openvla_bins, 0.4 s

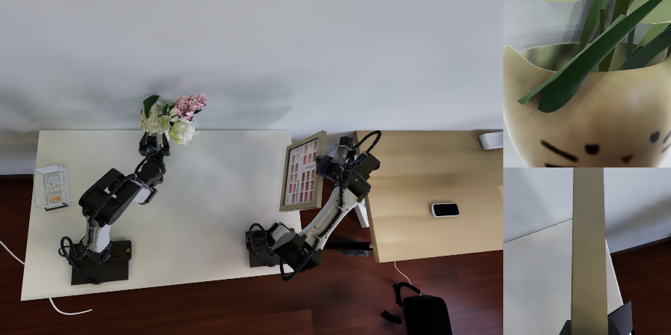R 240 -26 1011, -28 -40 87, 88 26 40, 19. L -350 -134 1055, -6 -97 22, 98 -2 20, 51. Camera 1158, 19 -25 -95

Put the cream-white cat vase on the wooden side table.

104 115 122 120 137 179 0 128 128 128 128 128 128 180
